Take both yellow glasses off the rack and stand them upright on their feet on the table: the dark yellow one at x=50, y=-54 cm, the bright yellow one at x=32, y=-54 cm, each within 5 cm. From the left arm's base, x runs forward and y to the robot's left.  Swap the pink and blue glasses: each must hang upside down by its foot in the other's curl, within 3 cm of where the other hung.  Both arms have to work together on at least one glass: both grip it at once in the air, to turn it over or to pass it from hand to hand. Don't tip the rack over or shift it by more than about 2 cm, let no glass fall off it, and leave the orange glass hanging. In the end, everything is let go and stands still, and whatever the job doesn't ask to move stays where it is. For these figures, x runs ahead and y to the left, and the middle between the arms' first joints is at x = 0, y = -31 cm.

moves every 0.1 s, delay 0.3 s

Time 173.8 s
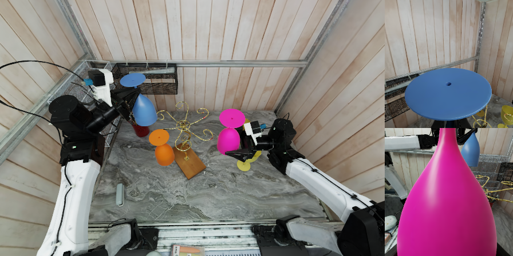C550 R530617331400501501501497600080 L460573350564485576576499435010

R505487508495503500500 L528506480498494501500
R504489507496502500500 L520501482500495501500
R503495505495501500500 L516499482501493501500
R502503503494501499500 L518501483501492501500
R501504503494501499500 L527503478501493501500
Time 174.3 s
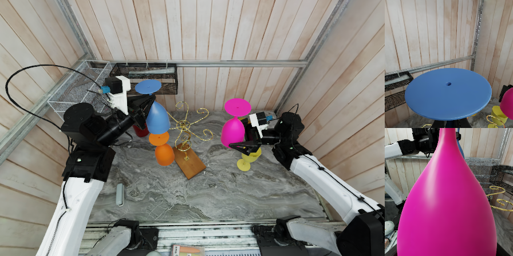C550 R532610333400500505505497600080 L473574342563488576577497436010

R501504503495501499500 L516502484501493501500
R501504503495500499500 L512500486502491501500
R501504503495500499500 L514499486502490501500
R501504502496500499500 L523500481502493501500
R501504502496500499500 L524499479502492501500
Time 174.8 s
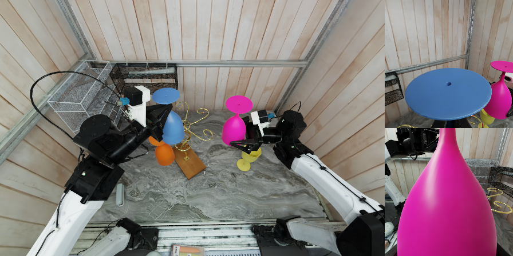C550 R533610334400500505505499600080 L483574334561489579579498439010

R501504503496500499500 L520498481502490500500
R501504503496500499500 L520497481502490500500
R501504503496500499500 L522500483502489500500
R501503502496500499500 L522502485502489499500
R501504503496501499500 L524502483503489498500
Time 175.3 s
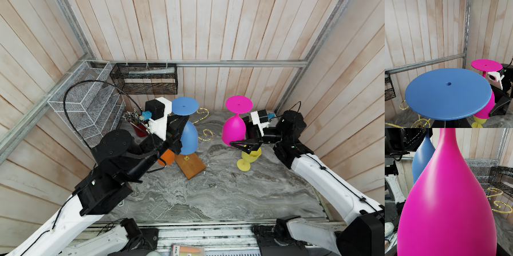C550 R533610334400500505505499600080 L498575322562490578578500438010

R501504502496500500500 L512499491503490497500
R500504502497500500500 L508508494503491497500
R500504502 L505517495503491496500
R500504502 L511527490502493496500
R500504502 L509531491502495496500
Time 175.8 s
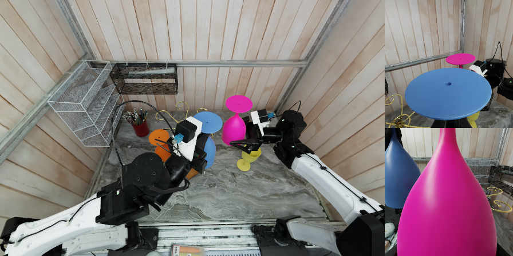C550 R533610334400500505505500600080 L509579315557491582582503443010

R500505502 L502531496502495495500
R500505502 L497532500502496494500
R500505502 L496518499503497494500
R500505502 L495515498503499493500
R500505502 L494516497503499492500
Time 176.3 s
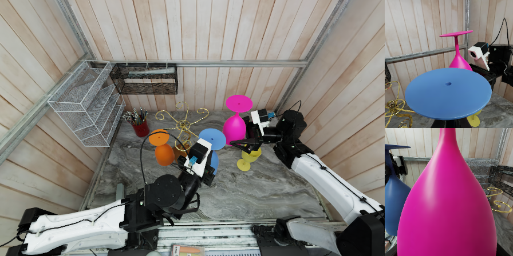C550 R533609334400500505505500600080 L514597312552493585585506448010

R500505502 L495528498503499493500
R500505502 L496519497502499494500
R500505502 L495514501504499493500
R500504501 L495511505505499492500
R500503500 L495518507505499494500
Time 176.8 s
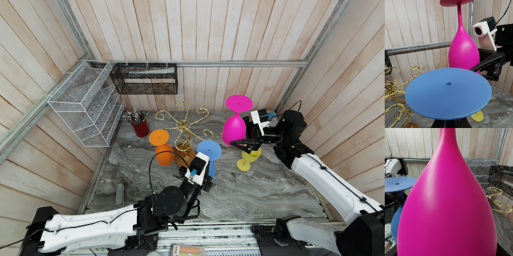C550 R533610334400500505505501600080 L512611312550492586587506451010

R500502500 L497511506504500495500
R500502500 L496501507506500494500
R500502500 L495495508507501492500
R500502499 L495498509508501494500
R500502499 L497498507507502495500
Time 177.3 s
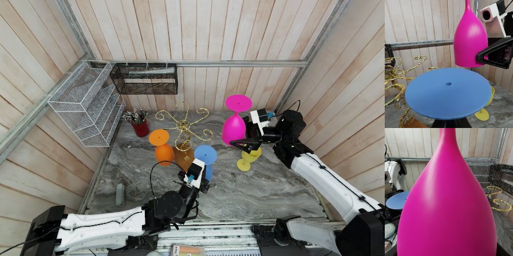C550 R533610334400500506506502600080 L510618315546487588589503454010

L499495504507503496500
L499494503507503496500
L499496504506503496500
L499498504506503497500
L500498502505503498500
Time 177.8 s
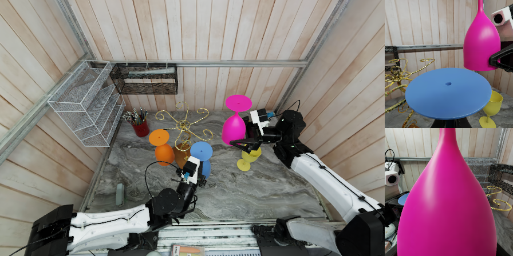C550 R533610334400500506506502600080 L508619319542480588590501457010

L502496499505504498500
L503496498504504499500
L503497497503504499500
L503499498503503500500
L503499498503503500500
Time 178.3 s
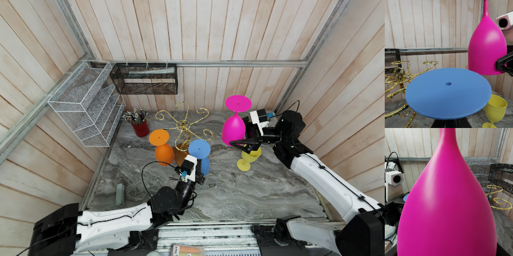C550 R533611334400500506506502600080 L507619321541476588591500458010

L503500497503503501500
L503500497502503501500
L503499497502503501500
L503499497502503501500
L503499497502503500500
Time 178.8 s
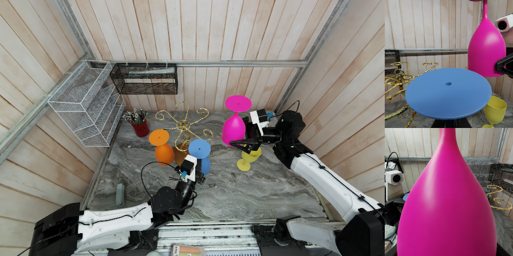C550 R533611334400500506506503600080 L507618321541476588591500458010

L503499497502503501500
L503499497502503501500
L503499497502503501500
L502499497502503501500
L503499497502503501500
L502499498502503500500
L502500498502503500500
L502500498502503500500
L501499498
L501499498
hold
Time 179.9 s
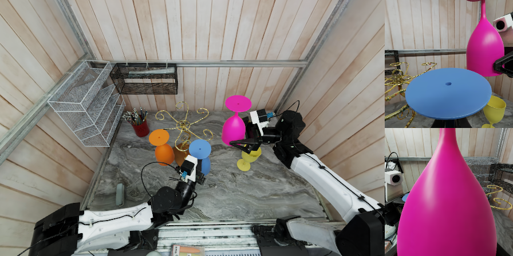C550 R533611334400500506506503600080 L507619321542476587590501457010

hold
hold
hold
hold
hold
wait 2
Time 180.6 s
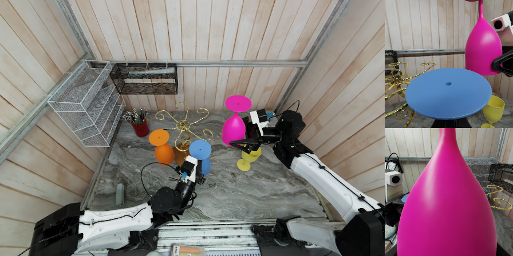C550 R533611334400500506506503600080 L507619321544475586589501455010

hold
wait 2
L496496504504498496500
L492491506509497492500
L494501514508496494500
L498509517506496498500
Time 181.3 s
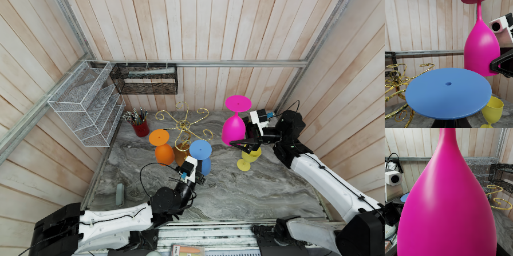C550 R533611334400500506506503600080 L507618321544473586589501455010

L498501519504497497500
L498491520504498495500
L495487520504498494500
L496487521503499494500
L495491519502500496500
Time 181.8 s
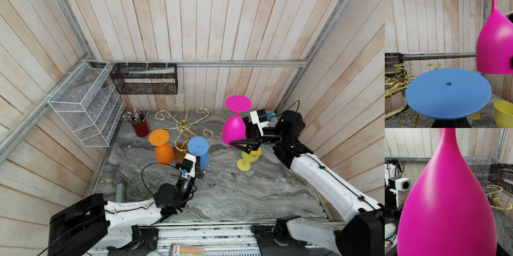C550 R533611334400500505505503600080 L505622328537468587592503462010

L493494518500500497500
L490499514498501499500
L489504511496501500500
L488505506495501500500
L487506501494501500500
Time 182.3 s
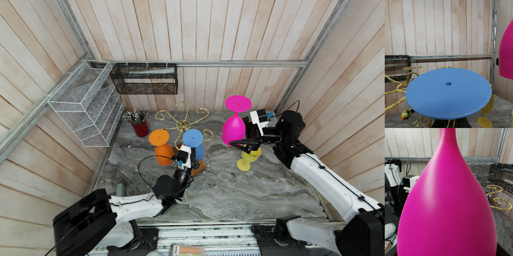C550 R533611334400500505505502600080 L500621337532466588594502466010

L486506498493500500500
L486506497493500500500
L487506495493500500500
L488508495492499500500
L490509494492500500500
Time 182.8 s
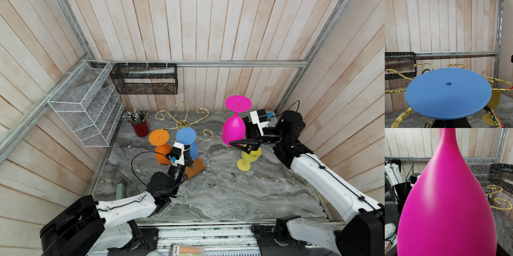C550 R533611334400500505505502600080 L493621337531470590595501468010

L491509493492500500500
L492509492493500500500
L493509492493499500500
L493508491493499500500
L495507490493499501500
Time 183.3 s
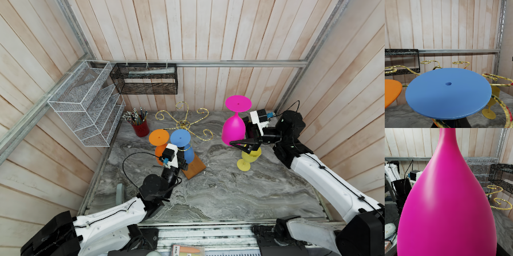C550 R533611334400500505505502600080 L489621334532474591594500467010

L497504489494499501500
L499502489495498502500
L503500491496498502500
L505497492497498501500
L507496496497498502500
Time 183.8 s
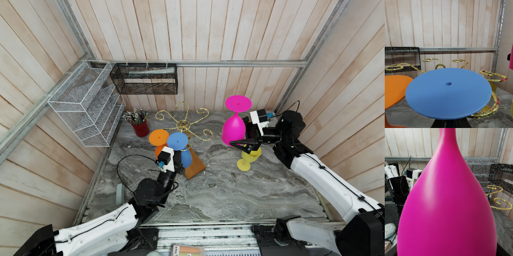C550 R533611334400500505505502600080 L488621329533477591594499466010

L509495498497498502500
L510492502498498502500
L511493503498498502500
L508495504498498502500
L507495503
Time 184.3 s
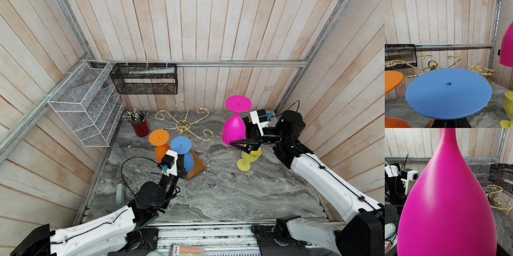C550 R533611334400500505505503600080 L491621327536480591593501464010

L507494504
L507494504499498501500
L504495503
L501496501499499500500
L500496500
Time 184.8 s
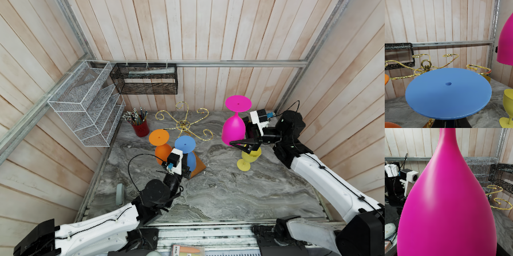C550 R533611334400500505505503600080 L494623328536484592593504464010

L501496500
L500495500
L500495500
L500495500
L500495500
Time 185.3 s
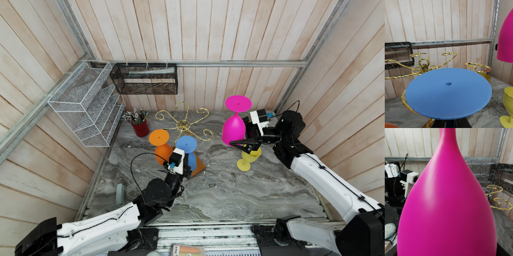C550 R533611334400500505505503600080 L495623328536484592593504464010

L500495500
L500495500
L500495500
L500495500
L499496500
L499496500
L499496500
L499496500
L499496500
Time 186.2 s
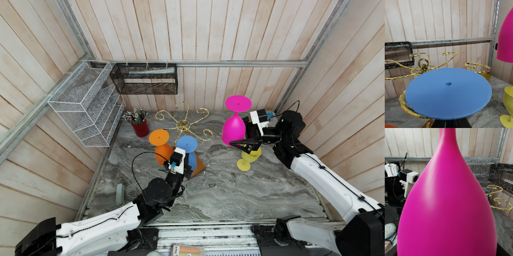C550 R533611334400500505505503600080 L495623328536486592593505464010

L499496500
L499496500
L499496500
L499496500
L499496500
L499496500
L499496500
L499496500
L499497500
L499497500
L499497500
L500498499
L500500498
L500500498501500498514
L500500499501500498514
L499501499501500498525
L499503499500500500516
L496506491499500500509
L493507483498500501500
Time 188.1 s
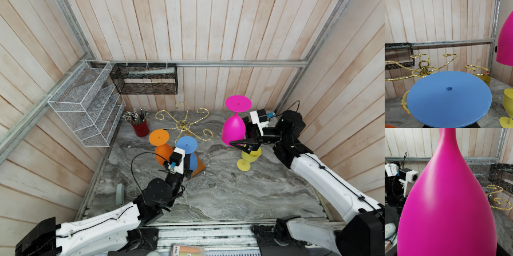C550 R533611334400500505505503600080 L495622328536484592593504465030

L488510471496500502500
L484516465494500504500
L485519469494499505500
L487506475493498507500
L490497480493497510500
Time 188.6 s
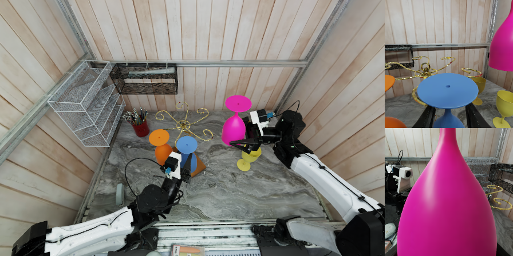C550 R533611334400500505505503600080 L493618319538482591592499461038

L495475488494498511500
L499458497497499510500
L505452506498501510500
L512454508499504510500
L533470515500512511500
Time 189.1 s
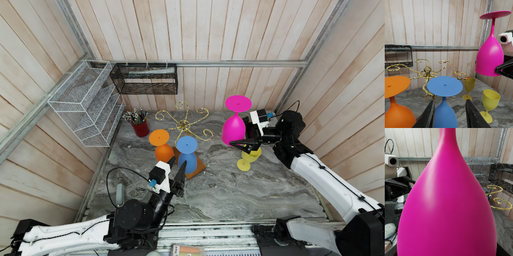C550 R533611334400500505505503600080 L488604309539483590591492459038

L551483519501521511500
L560500521501526509500
L565507518501531506500
L553509508501528503500
L551505507501528500500
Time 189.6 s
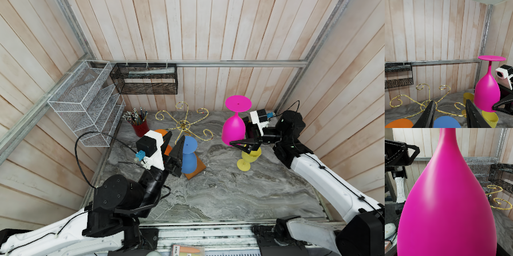C550 R533611334400500505505503600080 L493583317544481588589495454038

L544495505502527496500
L538490507502523494500
L535491505502522494500
L530492502502519494500
L525491503503517494500
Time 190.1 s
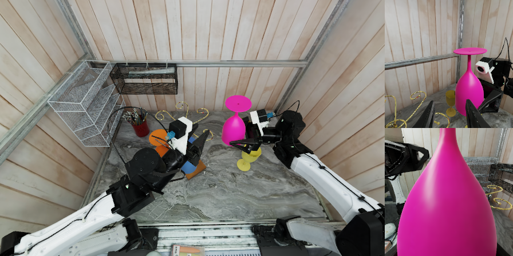C550 R533611334400500505505503600080 L510587325567485573573497432038

L521491502503514495500
L518492502502512496500
L514493501502509496500
L511494502502508497500
L510497504501507497500
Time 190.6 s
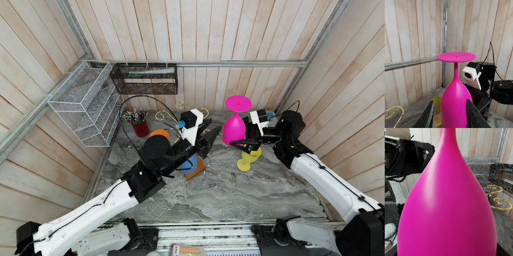C550 R533611334400500505505503600080 L519586327578482560560495420038

L511497505501507498500
L512498505501507498500
L509498503501505498500
L506499502501504498500
L503499502501502498500
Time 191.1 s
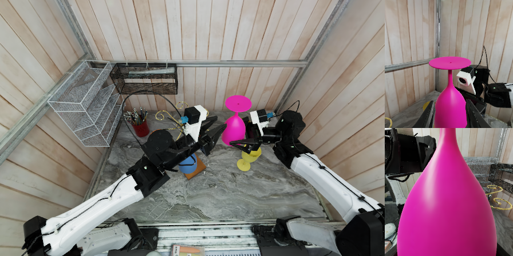C550 R533611334400500505505503600080 L522584328581480554554494416038

L502499502
L502500503
L502501503
L503502503
L503502503
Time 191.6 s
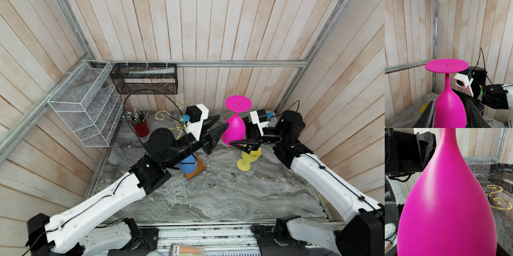C550 R533611334400500505505503600080 L523583328582478552552494415038

L503502503
L503502503
L503502503
L503503503
L503502503
L502503503
L502502503
L502502503
L502503503
L502502503
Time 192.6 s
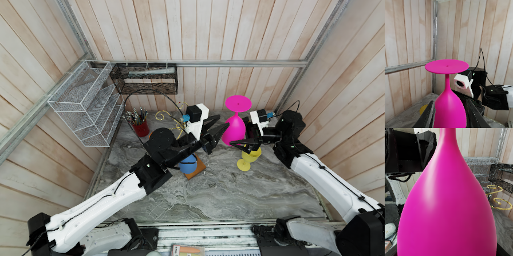C550 R533611334400500505505503600080 L523583328582477552552494415038

L501502503
L501502503
L501502503
L502502502
L502502502
L502502502
L501502502
L501502502
L506500506
L511498511501501498500
L519498517500500498500
L524500520
L523500518
L521499515
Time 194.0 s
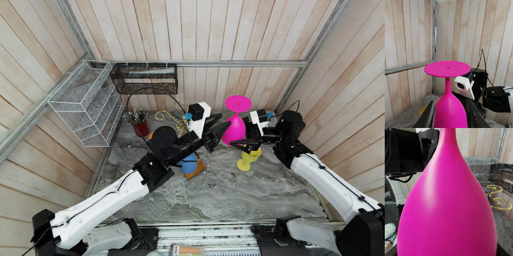C550 R533611334400500505505503600080 L526583331582477552552493415038

L517498512
L515497510
L509497504
L504496499
L501496497
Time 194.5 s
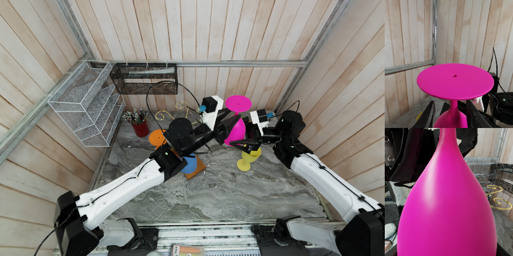C550 R533611334400500505505503600080 L534584337582477552552493415038

L500496498
L500497499500499499494
L499497499501499499494
L499497499500499499487
L499497499500499499487
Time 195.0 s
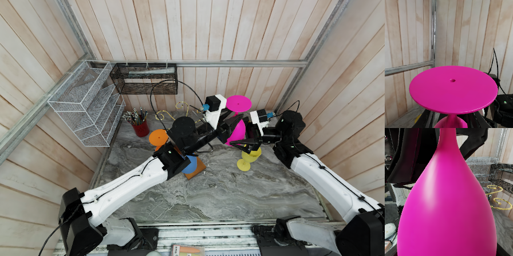C550 R533611334400500505505503600080 L536584337583477551551493414037

L499497499500499499487
L499497499500499499487
L499497499500499499489
L498497501501498499491
L498497501501498499495
